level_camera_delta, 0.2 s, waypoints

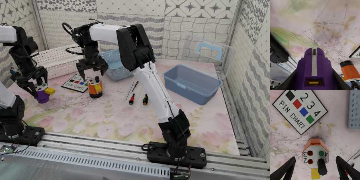R -198 529 843, -10 97 23, 89 -2 45, 86. L -407 529 728, 27 96 -11, 34 1 94, 64. Camera 638, 0 59 81, 100 0 0

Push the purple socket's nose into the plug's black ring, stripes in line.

R504499497497500499501 L500500500500500500486
